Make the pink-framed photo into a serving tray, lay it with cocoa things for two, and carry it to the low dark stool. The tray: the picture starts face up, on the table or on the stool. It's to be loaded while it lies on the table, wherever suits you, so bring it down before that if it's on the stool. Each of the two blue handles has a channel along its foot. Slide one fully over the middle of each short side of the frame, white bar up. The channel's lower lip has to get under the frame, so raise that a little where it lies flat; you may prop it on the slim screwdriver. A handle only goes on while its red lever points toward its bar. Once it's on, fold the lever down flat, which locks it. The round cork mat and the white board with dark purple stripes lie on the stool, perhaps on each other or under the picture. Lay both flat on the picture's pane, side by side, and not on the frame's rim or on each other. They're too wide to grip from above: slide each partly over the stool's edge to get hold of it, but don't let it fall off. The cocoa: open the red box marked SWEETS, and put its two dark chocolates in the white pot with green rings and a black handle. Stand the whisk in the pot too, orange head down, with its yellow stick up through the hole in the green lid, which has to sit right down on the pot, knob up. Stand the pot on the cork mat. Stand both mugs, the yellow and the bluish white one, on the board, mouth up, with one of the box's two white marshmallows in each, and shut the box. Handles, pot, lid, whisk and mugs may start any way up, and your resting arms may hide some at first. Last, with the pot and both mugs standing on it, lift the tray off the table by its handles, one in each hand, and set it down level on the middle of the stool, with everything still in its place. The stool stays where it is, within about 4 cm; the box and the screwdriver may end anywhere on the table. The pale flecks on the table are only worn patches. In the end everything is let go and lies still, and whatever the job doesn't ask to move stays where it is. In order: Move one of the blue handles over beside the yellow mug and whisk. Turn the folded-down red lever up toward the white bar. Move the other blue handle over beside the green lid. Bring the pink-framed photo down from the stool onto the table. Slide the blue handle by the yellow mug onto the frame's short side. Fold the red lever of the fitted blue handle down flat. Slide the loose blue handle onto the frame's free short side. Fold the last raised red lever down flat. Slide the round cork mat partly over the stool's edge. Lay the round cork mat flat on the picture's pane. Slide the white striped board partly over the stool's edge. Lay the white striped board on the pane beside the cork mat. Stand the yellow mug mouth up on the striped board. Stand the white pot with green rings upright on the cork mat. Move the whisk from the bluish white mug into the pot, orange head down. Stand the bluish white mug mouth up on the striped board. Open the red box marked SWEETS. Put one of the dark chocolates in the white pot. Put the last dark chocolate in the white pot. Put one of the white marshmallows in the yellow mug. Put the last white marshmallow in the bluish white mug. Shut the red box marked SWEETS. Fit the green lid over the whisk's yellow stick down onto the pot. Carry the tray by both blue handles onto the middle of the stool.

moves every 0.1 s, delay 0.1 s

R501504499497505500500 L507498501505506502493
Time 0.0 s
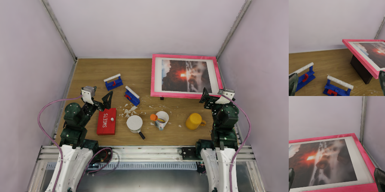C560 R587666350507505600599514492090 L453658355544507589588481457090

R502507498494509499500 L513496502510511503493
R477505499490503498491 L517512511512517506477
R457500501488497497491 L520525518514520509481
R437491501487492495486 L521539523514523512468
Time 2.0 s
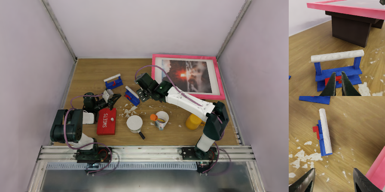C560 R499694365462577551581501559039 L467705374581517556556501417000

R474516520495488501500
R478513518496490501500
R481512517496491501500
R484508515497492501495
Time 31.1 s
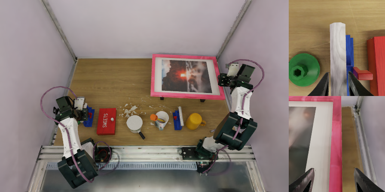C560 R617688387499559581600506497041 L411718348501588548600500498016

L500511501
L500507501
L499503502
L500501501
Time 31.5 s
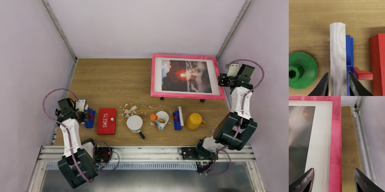C560 R617688387499559581600506497041 L412721348501588547600500498016

hold
hold
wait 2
L500500501499500500527
L500501500499500500527
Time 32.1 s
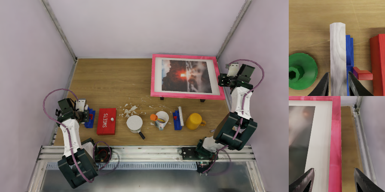C560 R617688387499559581600506497041 L411721348501588548600500498016

L500500500499500500525
hold
hold
hold
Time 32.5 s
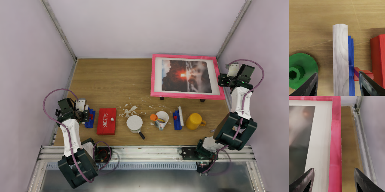C560 R617688387499559581600506497041 L411721348500588548600500498041

hold
L502499496498500499500
L504497491497501498500
L505491485497501497500
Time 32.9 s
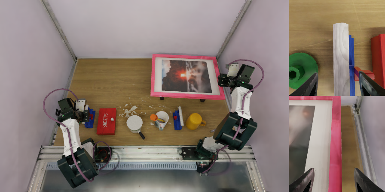C560 R617688387499559581600506497041 L411722348501588547600500498041

L506484481496502497500
L504467483500502499500
L504455486502503500500
L503458490503501500500
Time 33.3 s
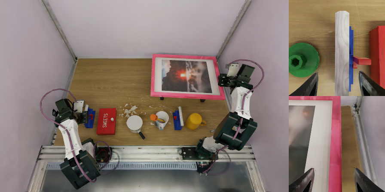C560 R617688387499559581600506497041 L410716344500589545600500501041

L502467491503499499500
L508482497501497498500
L513489503501494498500
L530488517504495498500
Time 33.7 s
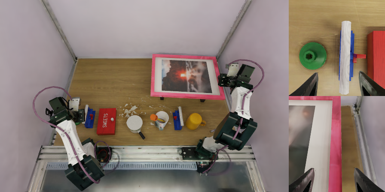C560 R617688387499559581600506497041 L410709342497588547600501504041

L543484527508496500500
L556480537511497500500
L560477543513495499500
L561475546513493498500
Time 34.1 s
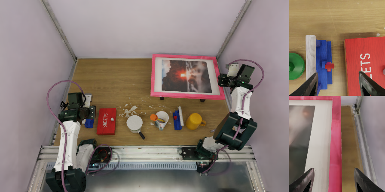C560 R617688387499559581600506497041 L427707349502587549600500495041

L560475550514492498500
L560475551514491498500
L561474550515492498500
L562470550516492498500
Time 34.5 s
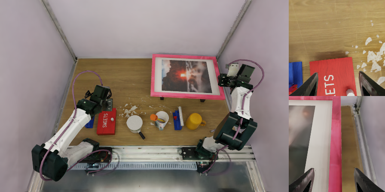C560 R617688387499559581600506497041 L449705360504585552600501492041

L564470550516494497500
L564473549514495498500
L564474547514496498500
L565474546513496498500
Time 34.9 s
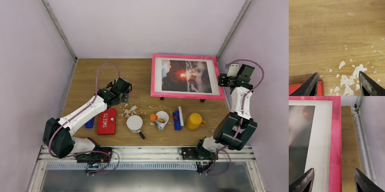C560 R617688387499559581600506497041 L470700374504581559600501492041

L565474544513497498500
L561474541512498499500
L556476538512498499500
L550477533510498499500
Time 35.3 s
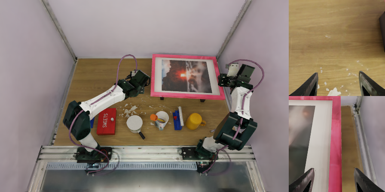C560 R617688387499559581600506497041 L491696387505576565600501492041

L546479529509498500500
L542480526509498500500
L538481523508499500500
L528484516506499501500
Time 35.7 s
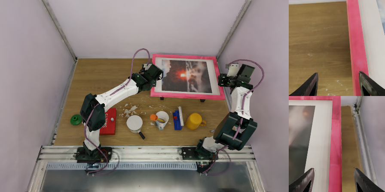C560 R617688387499559581600506497041 L507691397507570571600499492041

L519486512505499501500
L508489505503498502500
L502492501503498502500
L499493499502499502500
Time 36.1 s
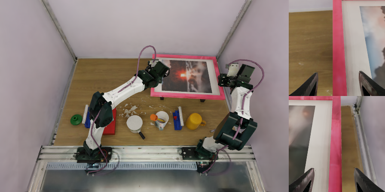C560 R617688387499559581600506497041 L514688401508567574600498492041

L499495498502499502500
L499495498
L499495498
L499495498
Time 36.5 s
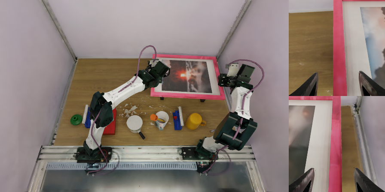C560 R617688387499559581600506497041 L514688401507567574600498492041

L500495499
L499495500
L500495501
L500497501
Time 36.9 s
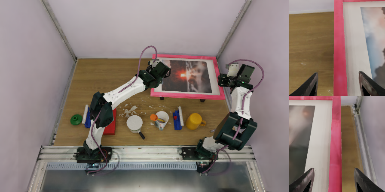C560 R617688387499559581600506497041 L514687401505566575600500493041

hold
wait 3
R501502504 L502502504
R503503508502501499500 L504505508500502499500
R503511513501501500500 L505511515
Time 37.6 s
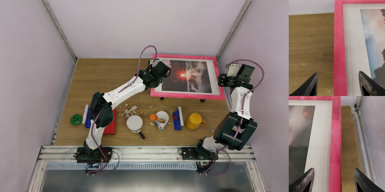C560 R617688387499559581600506497041 L514686401506566575600499493041

R504518518 L504519522
R503520520 L506523525
R501519520500501500500 L505523526
R502512519 L504516524
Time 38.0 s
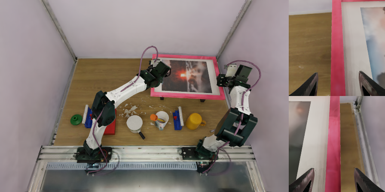C560 R618694390499560580600507496041 L515691405505566575600501493041

R502506518 L506510520501502498500
R503504517 L506507518501502497500
R502503517503501499500 L506508517501502497500
R502503516503501499500 L504511516
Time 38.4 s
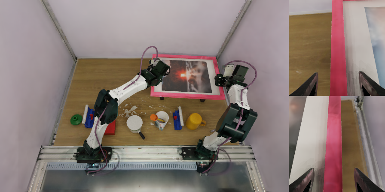C560 R618699394499561579600507496041 L515695409505566575600501493041

R502504515 L503512516
R501505511 L503511513
R500506509 L504509511
R499506506 L504506509
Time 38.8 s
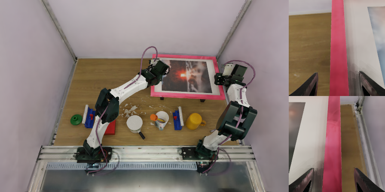C560 R618699397499558581600506496041 L515697412505566575600501493041

R499506504 L504505507
R499506503 L503505507
R499506502 L502505506
R499506502498500501495 L502504506499502499495
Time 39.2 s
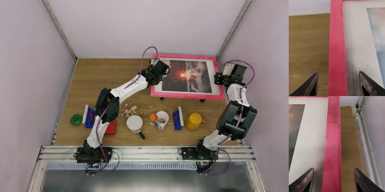C560 R618699398500558582600506496041 L516697412505566575600500493041

R499506501497500501495 L502505505499501499495
R499505500497500501490 L501506503499501500490
R500504498497500500490 L500507500499501501490
R500504497497500500490 L499506499498501502490
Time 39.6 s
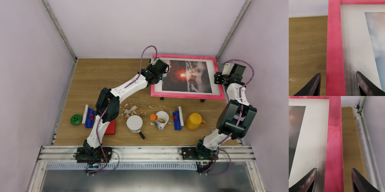C560 R618699399499558582600506497030 L517697414508565576600498491030

R501505496497501500490 L498506498498500502490
R502505496498501501490 L499506497498500502490
R501505496498501501490 L501505496498500501490
R500506496498500501490 L500504497499500501490
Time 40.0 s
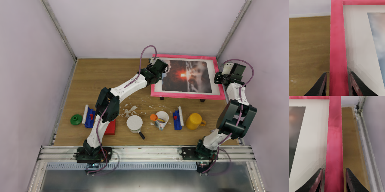C560 R618699399500558582600506496021 L516697415507565576600499492021

R499505496498500501495 L499504498499500501495
R499505496498500501495 L499504498499500501495
R498505496498500501495 L499504498499500501495
R498505496498500501505 L499504498499500501505
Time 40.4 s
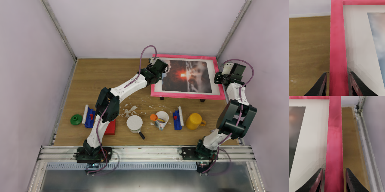C560 R618699399500558582600506496021 L516697415507565576600499492021

R498505496 L499504498
R498505496 L499504498
R498505497 L499504498
R498505497 L499504498
R499504497 L499504498
R499504498 L499504498
R499503498 L499504498
R499503498 L499504498
R499504498 L499504498
R499504498 L499503498
R499504498 L499503498
R499504498 L499503498
R499504498 L499503498
R499504498 L499503498
R498503497498500501490 L498502497498500502490
R498503496497500502490 L497502496497500502490
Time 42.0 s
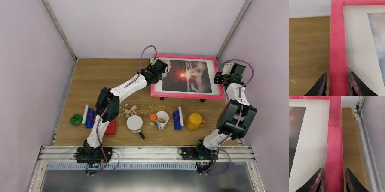C560 R618699399500558582600506496021 L516697415507565576600499492021

R498497495497499502490 L497496495497500502490
R498492494497500502490 L497491495497500502490
R497486494497499502490 L497485494497500502490
R498480494497500501490 L497479494498500502490
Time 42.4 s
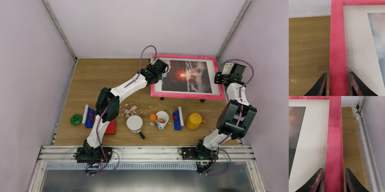C560 R617699398499559581600507496021 L515697415506566575600500492021

R499473495 L498475495
R500465498 L499471497
R502458500504500498490 L500467498
R503452503506500497490 L501462500503499499490
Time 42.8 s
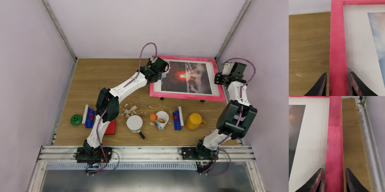C560 R616699396498565576599509496021 L514695412505570572600502491021

R503449504508499497490 L502457502505499498490
R504445506510500497490 L502452504507499497490
R504444509512499496490 L503452506509499496490
R505443512513499495490 L503451508511499495490
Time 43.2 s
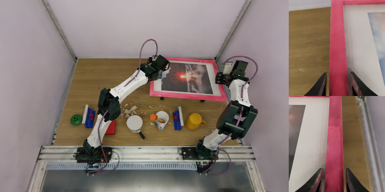C560 R616697393497569572599510495021 L514694411504574568600503491021

R505444514515499495490 L504454510512498495490
R505445515516499495490 L504455511513498494490
R506446517517499495490 L504455512514498494490
R505446518517499494490 L504456512514498494490
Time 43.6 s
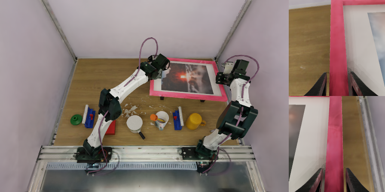C560 R616696392497571570599510494021 L514693410504575566599503490021

R505446518517499494490 L504456512514498494490
R506446517517499494490 L504456512514498494490
R505447518517499494490 L504457512514498494490
R505450517517499495490 L504459512513498494490
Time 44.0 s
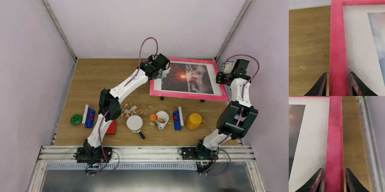C560 R616694392497571571599510494021 L514691410504574567599503490021

R504458515515499495490 L503466510511498495490
R503469512512499496490 L502475507509498496490
R501480511509499497490 L500485505505498497490
R501489510506499498490 L498492502503498498490
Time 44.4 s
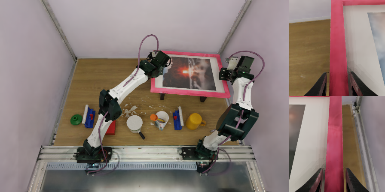C560 R618685395500563577600508494021 L516683413507567574599501490021

R500492508505499498490 L496494500501498498490
R499494507504499498490 L496496499
R499496505503499498490 L496497498
R499497504 L496499498
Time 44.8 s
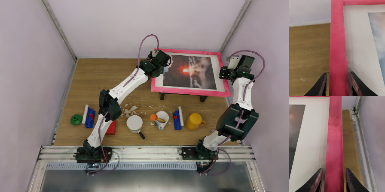C560 R618684396500561579600507495021 L516682414506566575600501490021

R500498503 L497500498
L498502498
L499503498
R501502499 L499504498
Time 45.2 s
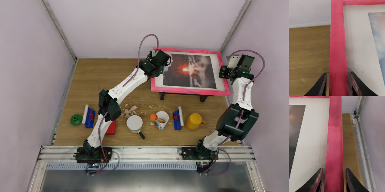C560 R618683397499560580600507496021 L516681414506565576600501491021

R501502499 L499504498
R501502499 L500504498
R502502499 L501503498
R502502499 L502503498
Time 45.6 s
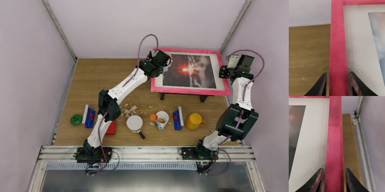C560 R617683397499560580600507496021 L515681413505565575600501492021

R502502499 L502502499
R502502499 L502502499
R502502499 L502501499
R501502499 L502501499
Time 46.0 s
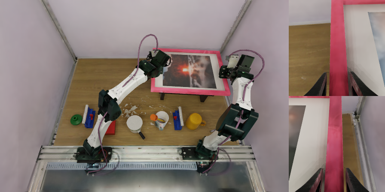C560 R618683397499560580600506497021 L515682413506566575600500492021

R501502499 L502501499
R501502499 L502501500
R501502499 L502501500
R501502499
R501502499
R496501500500502501490 L497495501502501499490
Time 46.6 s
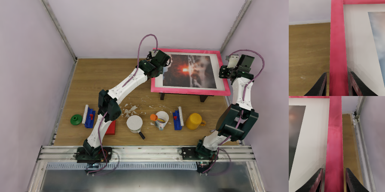C560 R618683397499560580600506497021 L515682413506566574600500492021

R492501500500503501490 L493490503503502498490
R476500501500503501490 L477490502503502498490
R463498503501503502490 L465488501504501499490
R452497504501502502490 L454488500504501499490
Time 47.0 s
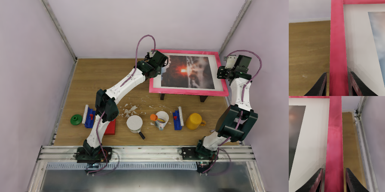C560 R613684396499561579600506497021 L511683412506568573600499492021

R449496505502503502490 L450487500504501500490
R450496506502503501490 L451489502504502499490
R451499506502504501490 L453492503504503499490
R452500506501504501490 L454495503504503499490
